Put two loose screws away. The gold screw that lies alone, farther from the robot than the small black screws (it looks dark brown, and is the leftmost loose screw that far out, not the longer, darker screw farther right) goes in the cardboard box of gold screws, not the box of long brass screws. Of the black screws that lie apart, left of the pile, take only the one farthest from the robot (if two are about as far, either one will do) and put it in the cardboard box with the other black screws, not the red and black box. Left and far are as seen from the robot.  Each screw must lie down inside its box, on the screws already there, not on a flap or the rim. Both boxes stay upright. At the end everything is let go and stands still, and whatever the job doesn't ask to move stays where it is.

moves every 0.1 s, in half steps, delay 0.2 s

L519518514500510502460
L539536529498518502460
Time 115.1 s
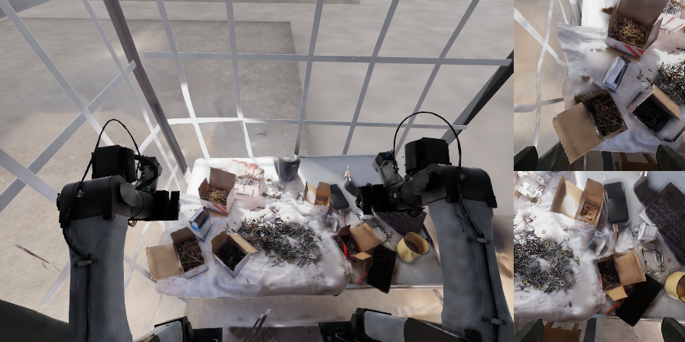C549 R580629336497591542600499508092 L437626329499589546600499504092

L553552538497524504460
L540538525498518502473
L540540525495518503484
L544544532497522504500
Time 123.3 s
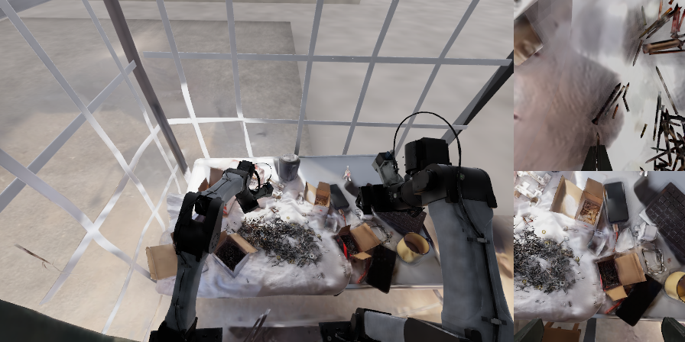C549 R580629336497591542600499508092 L496703375524597508542498409003

L498508491
L500484500502496498498
L503460507509494496498
L503442513513492495498
L505422517518490493498
L505424517518492493498
L505426517518494493498
L506426520518494493498
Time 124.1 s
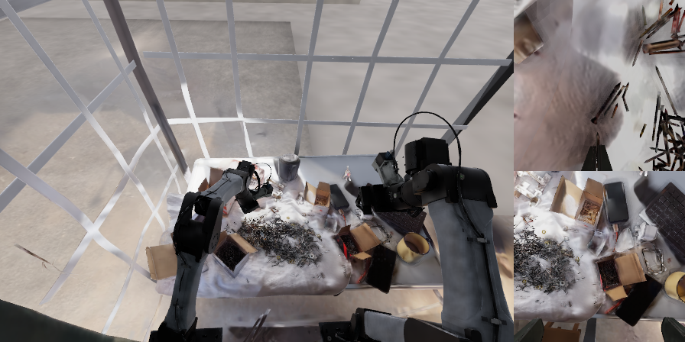C549 R580629336497591542600499508092 L496703374524597508543497410003

L506424522518494493498
L506426522518496493498
L506424522520496494498
L506428522518496493498
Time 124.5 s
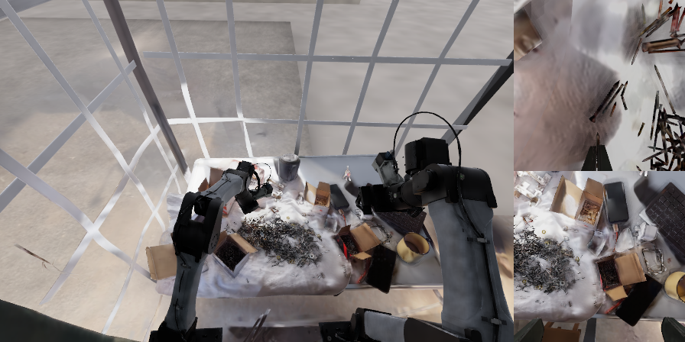C549 R580629336497591542600499508092 L496702374524597509544497410003

L506438520515498495498
L503458515511498496498
L502480511506500499498
L503490507
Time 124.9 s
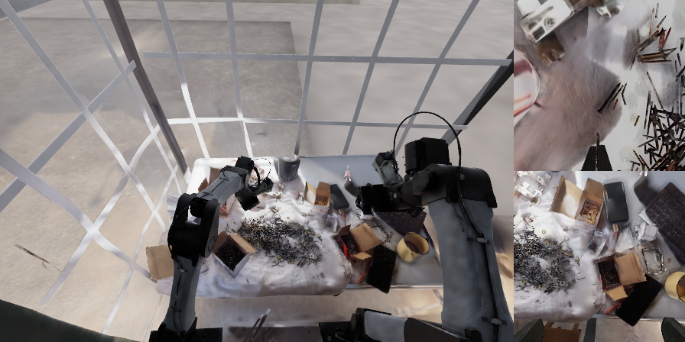C549 R580629336497591542600499508092 L496695376526595515545502411003

L501494506
L501494506
L501494506
L501494506
L501496504
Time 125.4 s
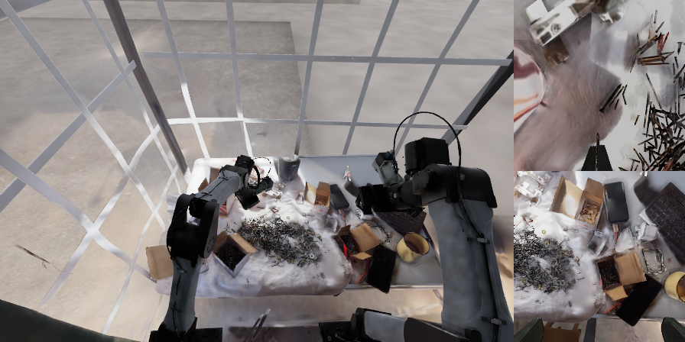C549 R580629336497591542600499508092 L496694376526595516545502411003

hold
hold
hold
hold
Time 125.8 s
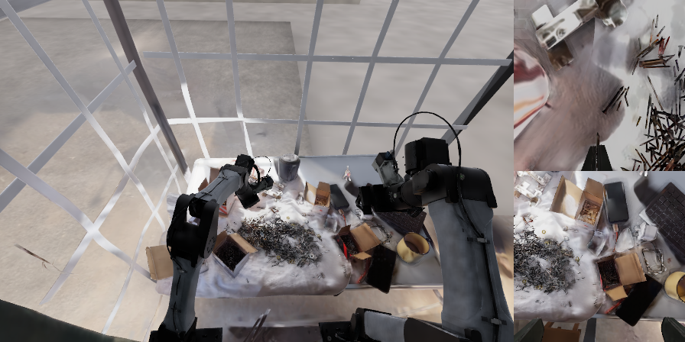C549 R580629336497591542600499508092 L496693377526595517546503411003

L488462510500490498498
L477424522500480498498
L455398529503468496498
L436392534506458493498
L413416527503452495498
L408438522501452494498
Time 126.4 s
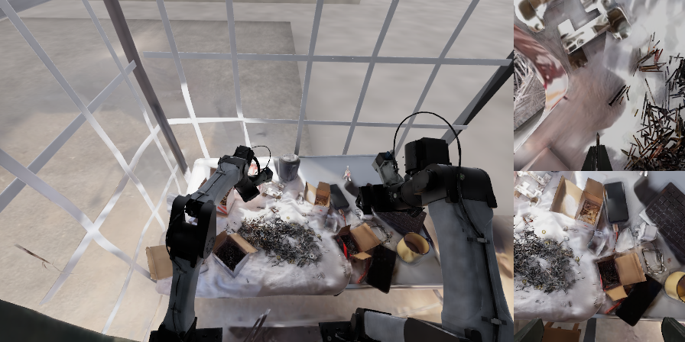C549 R580629336497591542600499508092 L493680380526595520554503416003

L428468512499462496498
L429486508499462496498
L422496504497458495498
L409518504497452495498
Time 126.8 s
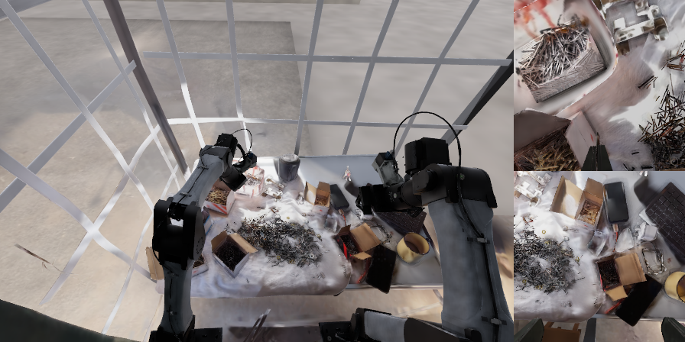C549 R580629336497591542600499508092 L482671384523593528570504429003

L402540502495448495498
L413570496493450494498
L430584492491454494498
L446578487489462496498
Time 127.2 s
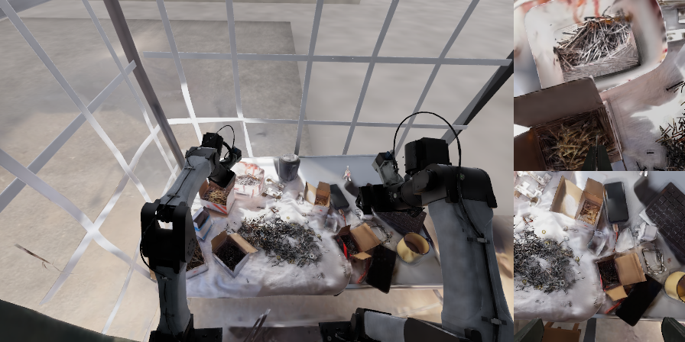C549 R580629336497591542600499508092 L468672387519591537585504447003

L461568484491468496498
L468560487493474496498
L473560484492478498498
L475552484492480498498
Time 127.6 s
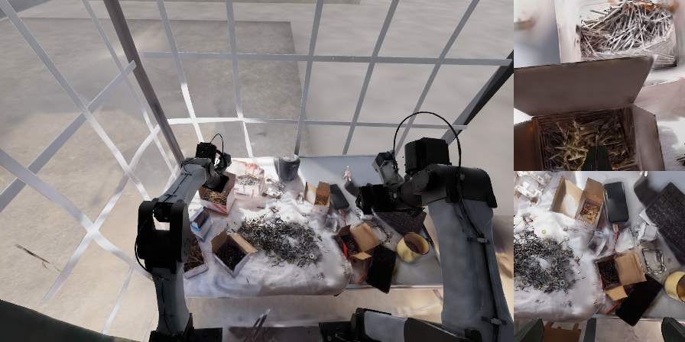C549 R580629336497591542600499508092 L463681387515591539592502460003

L477550485492482498498
L477548483490484498498
L477546483490486500498
L477548483490486500498
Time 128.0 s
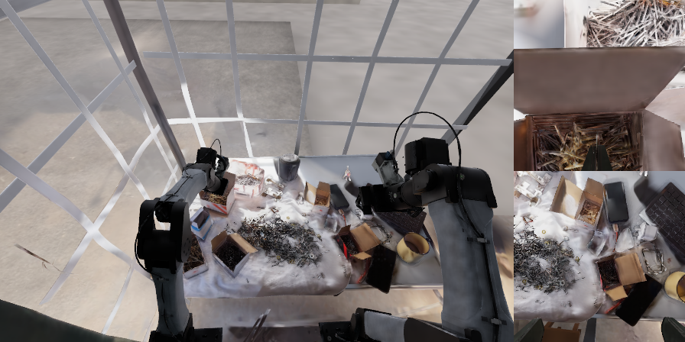C549 R580629336497591542600499508092 L462685388514590541594501466003

L477552485492488500498
L477552483490488500498
L479548481488490500498
L481544482490492500498
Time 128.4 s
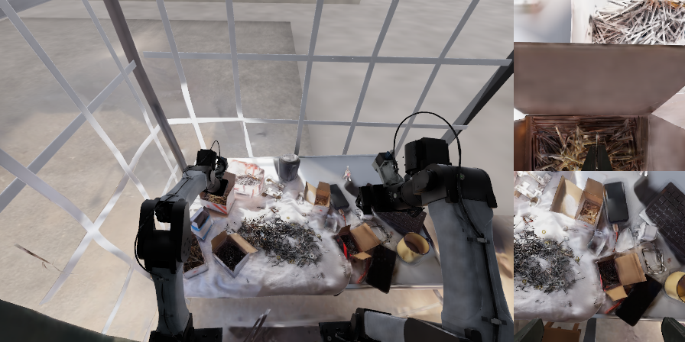C549 R580629336497591542600499508092 L462686388513590542595501469003

L481544482489492502498
L482544480487494501498
L482542480487494501498
L485538485490494500498
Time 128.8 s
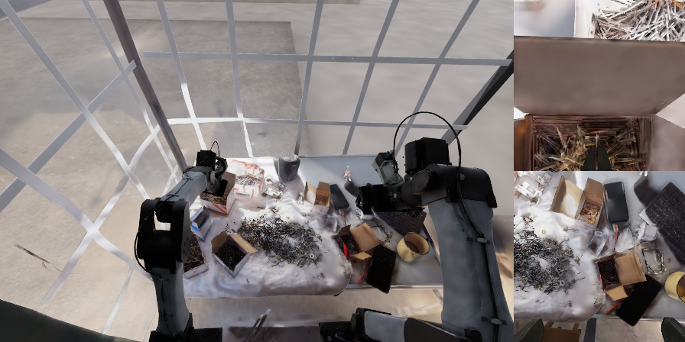C549 R580629336497591542600499508092 L461687388512590542595501470003

L490532488492496500498
L495524493494498501498
L499516496
L500510498
